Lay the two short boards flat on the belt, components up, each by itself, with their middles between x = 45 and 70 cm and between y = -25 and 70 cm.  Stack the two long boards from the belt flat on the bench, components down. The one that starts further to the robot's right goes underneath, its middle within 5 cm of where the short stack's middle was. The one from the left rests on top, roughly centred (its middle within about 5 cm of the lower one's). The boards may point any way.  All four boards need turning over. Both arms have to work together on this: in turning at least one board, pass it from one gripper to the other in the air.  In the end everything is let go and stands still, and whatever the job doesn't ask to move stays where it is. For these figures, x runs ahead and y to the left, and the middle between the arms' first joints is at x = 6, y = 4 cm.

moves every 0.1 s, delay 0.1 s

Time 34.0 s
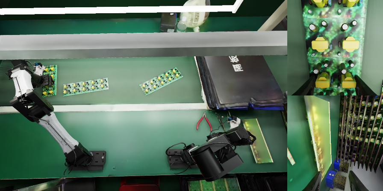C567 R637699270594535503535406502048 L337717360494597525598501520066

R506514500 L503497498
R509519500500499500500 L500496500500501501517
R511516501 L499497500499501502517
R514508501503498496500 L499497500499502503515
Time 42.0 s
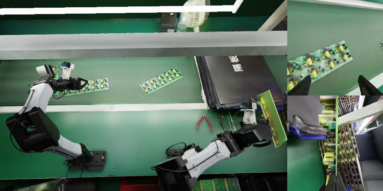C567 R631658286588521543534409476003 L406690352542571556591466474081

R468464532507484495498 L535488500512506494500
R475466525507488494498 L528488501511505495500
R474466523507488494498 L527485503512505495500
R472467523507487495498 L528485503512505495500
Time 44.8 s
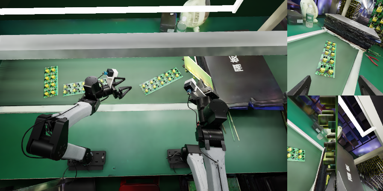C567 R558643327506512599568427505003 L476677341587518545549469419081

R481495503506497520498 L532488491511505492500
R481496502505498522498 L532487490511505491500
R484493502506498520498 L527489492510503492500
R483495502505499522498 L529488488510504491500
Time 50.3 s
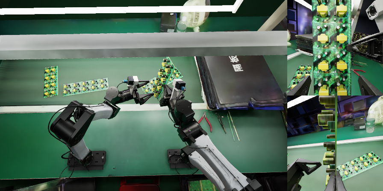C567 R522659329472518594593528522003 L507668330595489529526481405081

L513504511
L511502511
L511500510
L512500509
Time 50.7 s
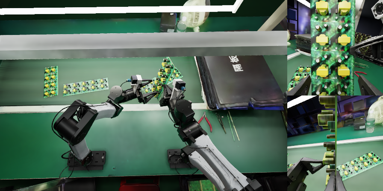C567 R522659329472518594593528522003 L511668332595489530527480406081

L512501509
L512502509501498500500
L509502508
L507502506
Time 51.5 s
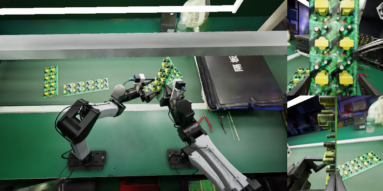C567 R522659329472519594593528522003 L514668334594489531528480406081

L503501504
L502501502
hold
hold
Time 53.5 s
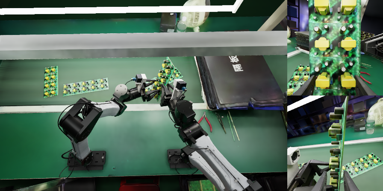C567 R523656328472516595593529523029 L514671335595492531529479407066

R509508476496501498500 L480493524499498508490
R508518484493502497500 L489496525497499512490
R505524490492502496500 L495500524495499515490
R504522494493502496500 L495506523493499518490
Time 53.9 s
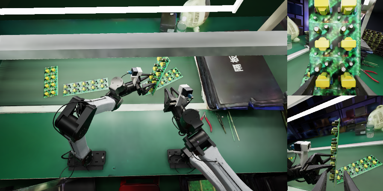C567 R525651320471511595592530525029 L508671345593499536535480409066

R503520497494502497500 L492511523491498519490
R502518499494502498500 L487513523490498520490
R501517499495501498500 L484513522490497520490
R501516499495501498500 L481514521490497521490
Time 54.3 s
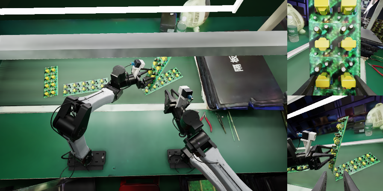C567 R525653319471513595593529524029 L506672355590519539542481411066

R501515500496501499500 L479516520489497522490
R501513500496501499500 L476520519488497522490
R501509500 L474525519486496523490
R500504500 L471534518484496524490
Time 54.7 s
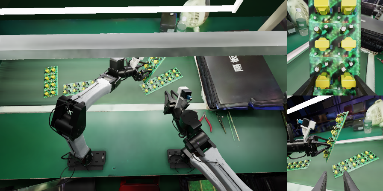C567 R526656319472517595593528522029 L502670363585533542548485414066

L469540516482496526490
L467541514482496526490
L466539513482496527490
L465541511482495527490
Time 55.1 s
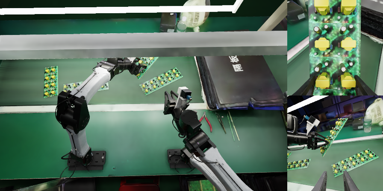C567 R526656319473517595593529522029 L494675373572555542556489418066

L465543509482495527490
L465551503480496527490
L466557500480496527490
L473550493482497521490
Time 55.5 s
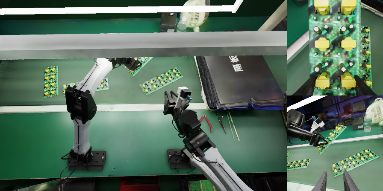C567 R526656319473518595593529522029 L487682381555573541563496422066

L476552489483498518490
L479551488484498517490
L483542492487498514490
L487543492488499511490
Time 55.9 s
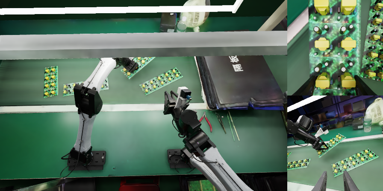C567 R526656319473518595593529522029 L481697383538586534566500425066

L490542490489499509490
L493539490490500507490
L495531491492500505490
L496526492493500503490
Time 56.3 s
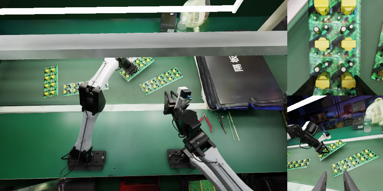C567 R526656319473518595593529522029 L478707384531591529567501426066

L498521493494500502490
L499522493495501501490
L500524493495501501490
L499525492494501501490
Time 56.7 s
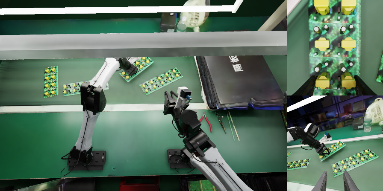C567 R526656319473518595593529522029 L478709384530591530567502426066

L499523491494501501490
L499524491493500501490
L499525490493500501490
L499525490493500501490
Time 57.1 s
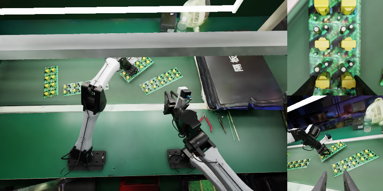C567 R526656319473518595593529522029 L479711385530590530567502426066

L499522489493500501490
L498519489493500501490
L498518488493500501490
L498518488493500501490
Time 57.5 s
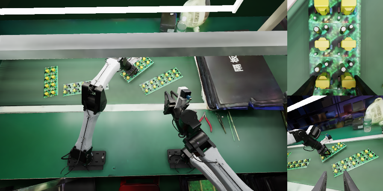C567 R526656319473518595593529522029 L479712385530590530567503426066

L498518488493500501490
L498516489493500501490
L499511491495500501490
L500506492496500500490
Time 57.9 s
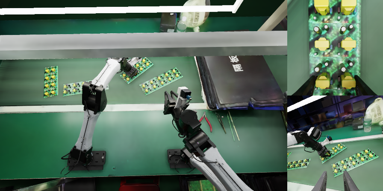C567 R526656319473518595593529522029 L478717384529592527567500426066

L500500495
L499500496
L500500495
L500500495
L500500495
L500500495
L500501495
L500500495
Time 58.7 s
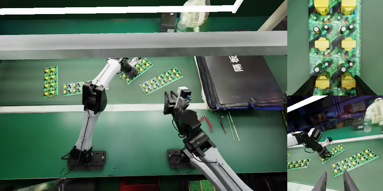C567 R526656319473518595593529522029 L478717384529592527567500425066

L500500496
L500500496
L500500497
L501500497
L500500497
L501500497
L500500497
L500500497
L500500497
L500499497
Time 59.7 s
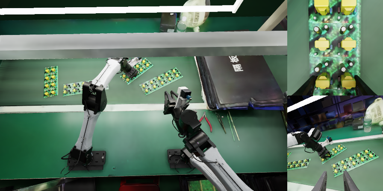C567 R526656319473518595593529522029 L478717383530592527566500425066

L500498498
L499498499499500501517
L499498500500500501517
L498499503502501502515
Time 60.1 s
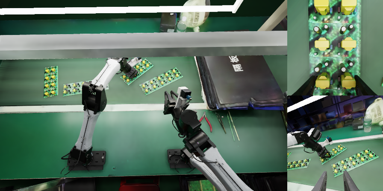C567 R526656319473518595593529522029 L478717379531593519567493426081

L499497513507500502500
L499496515508501502500
L499496515508501502500
L496486512508501502500
L493475509507500502500
L492466506507500502500
L491457503507501502500
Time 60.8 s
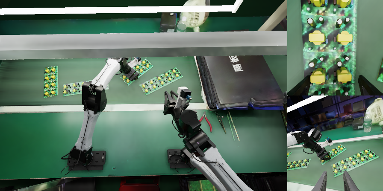C567 R526656319473518595593529522029 L478717379530593519567493426081

L493451503508501501500
L494449504508501501500
L501455503508502500500
L508461501508503500500
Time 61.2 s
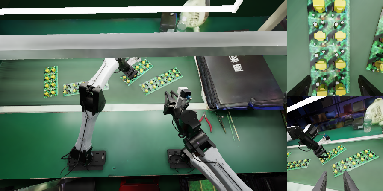C567 R526656319473518595593529522029 L477706378531593520567494426081

L521470495507505498500
L533474493508507497500
L533477495508507496500
L538482494509507495500
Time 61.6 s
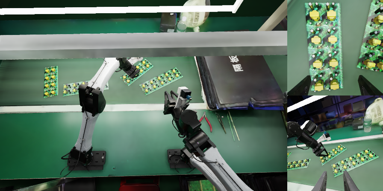C567 R526656319473518595593529522029 L482702375532593520564495423081

L538485496509506494500
L542485495510506493500
L546484497511506491500
L548484496512506491500
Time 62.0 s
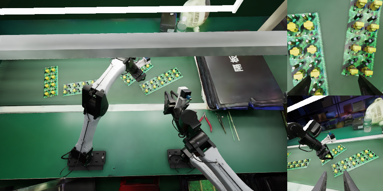C567 R526656319473518595593529522029 L493703369536591519558494419081

L544484499512505491500
L533483504511503492500
L527483507511502493500
L522484507510502493500
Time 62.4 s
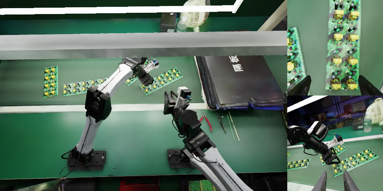C567 R526656319473518595593529522029 L505704364542589519552494415081

L521486506510502494500
L519486506509502494500
L519484505509502495500
L516483506509501495500
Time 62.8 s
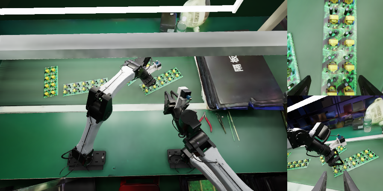C567 R526656319473518595593529522029 L510705363545587520550494413081

L513485507508501496500
L512487507507501496500
L512488507508501496500
L512489507507501496500
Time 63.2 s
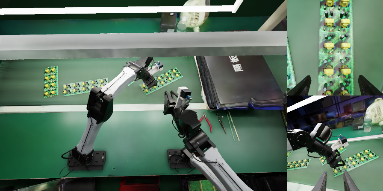C567 R526656319473518595593529522029 L512706362546586521549495413081

L510490507507500497500
L508487508507500497500
L507487509507500497500
L506488508506500497500
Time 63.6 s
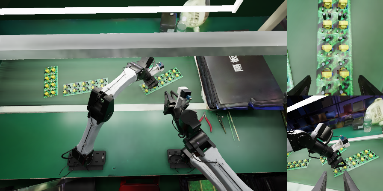C567 R526656319473518595593529522029 L513706362547586521548495413081

L505488508506500497500
L504489507505500498500
L503490505504500498500
L502491504503500499500
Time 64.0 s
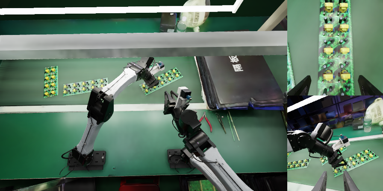C567 R526656319473518595593529522029 L514705363548584523548497412081

L501493503
L500497501
hold
hold
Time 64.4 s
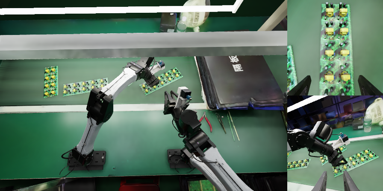C567 R526656319473518595593529522029 L515703364549583525548498412081

hold
L510510504501499500500
L518519507502499499500
L524525510
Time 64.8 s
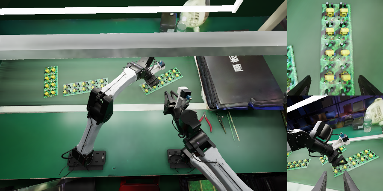C567 R526656319473518595593529522029 L515703364549583526548499412081

L522533509
L516543508498499501500
L509544506496498502500
L508538506497498502500
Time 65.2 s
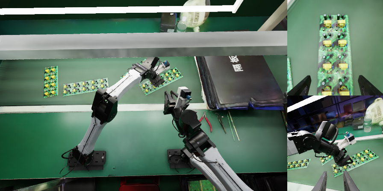C567 R526656319473518595593529522029 L523705366551581529548502412081

L508533506498498501500
L507530504
L506531504497499501500
L504530503497499502500
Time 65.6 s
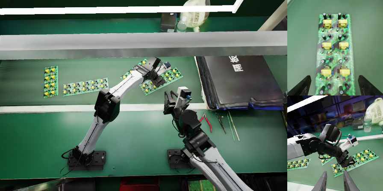C567 R526656319473518595593529522029 L525708367551580530548502412081

L503532503496499502500
L503534501496499503500
L503534500496499503500
L501533498495499503500
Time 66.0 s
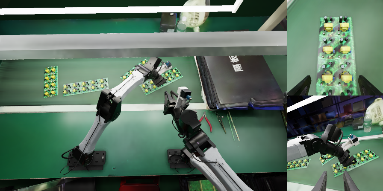C567 R526656319473518595593529522029 L527709369552579532548503413081

L499531497495499503500
L498529498495499503500
L497529498495499503500
L497529498495499503500
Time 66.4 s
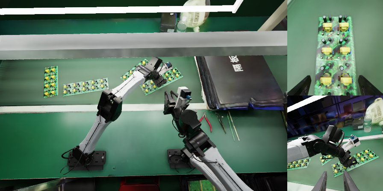C567 R526656319473518595593529522029 L527710369552579531549503413081

L496528497495499503500
L497519497496500502500
L498507499
hold
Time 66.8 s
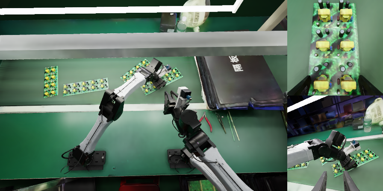C567 R526656319473518595593529522029 L527718368549582528549500413081

L500497501
L500498500
L501498500
L501498500
L501498500
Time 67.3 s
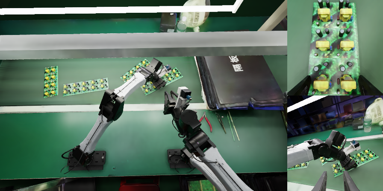C567 R526656319473518595593529522029 L527717368549582528549500413081

hold
hold
hold
L500500499500500500460
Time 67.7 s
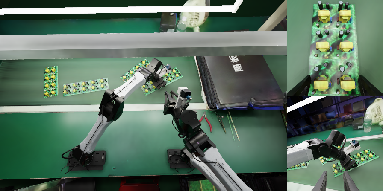C567 R526656319473518595593529522029 L527717368550582528549500413081

L500500499500500500460
L500501499500500500460
L499501500500500500460
L500501499500500500460
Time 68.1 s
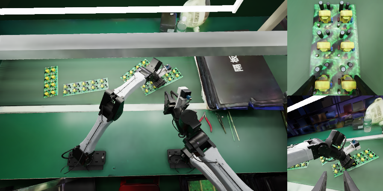C567 R526656319473518595593529522029 L527717368550582528549500413066

R500500500499501504500 L498488498
R500500500498501507500 L497475496
R500500500497502510500 L495462494
R500500500497502511500 L494448492501500499490
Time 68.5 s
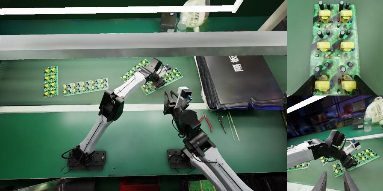C567 R526656319473518595592533521029 L527717368550582528549500413066

R500500500497502510500 L494434492502500495490
R500500500498502508500 L497422494505500490490
R500500500498501506500 L501428499507500489490
R500500500499501505500 L504431503508500488490
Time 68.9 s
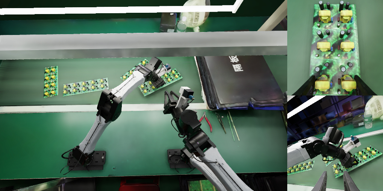C567 R526656319473518595590540519029 L524711364549584524548497413066

R500500500499501504500 L505428506510500483490
R500500500499501504500 L503424503510501479490
R500500500499501504500 L503424504511501479490
L507426510513500481490
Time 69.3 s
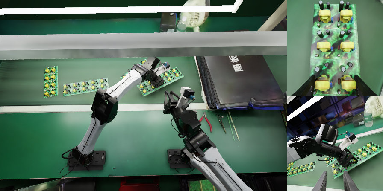C567 R526656319473518595588544517029 L522703361556580523548492413066

L509421508515501476490
L506421500515502472490
L501420491515502468490
L504423500516501472490
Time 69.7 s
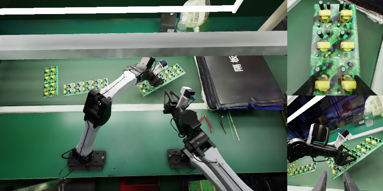C567 R525656319472517595587545517029 L522697359565572525547488413066

L509426509516501477490
L510423507518502475490
L503424495517502472490
L496421485517503468490
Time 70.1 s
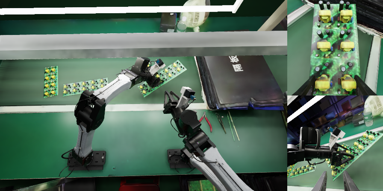C567 R526656319473517595587545517029 L521690357575560527545484412066

L500421493517502472490
L506423503518502477490
L504423501519502476490
L497426492519502473490
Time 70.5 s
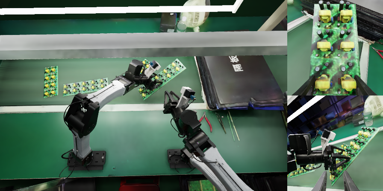C567 R526656319473517595588545517029 L519685352584547529542479412066

L490428485518502471490
L489424485520502468490
L494425493520502473490
L499428498519502479490
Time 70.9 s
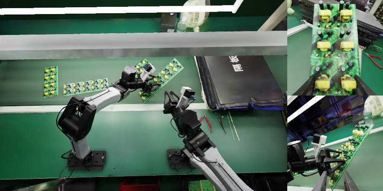C567 R526656319473517595588545517029 L516682347590532530539474412066

L496430496519502479490
L490436490519502476490
L486445483518501475490
L487449481518501475490
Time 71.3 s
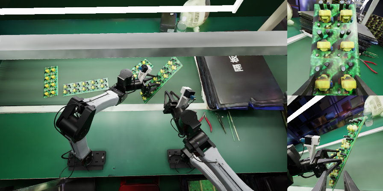C567 R526656319473517595588545517029 L514678345594518530534473410066

L492446485518501479490
L497444487518501481490
L500448488517501484490
L501455487515500486490
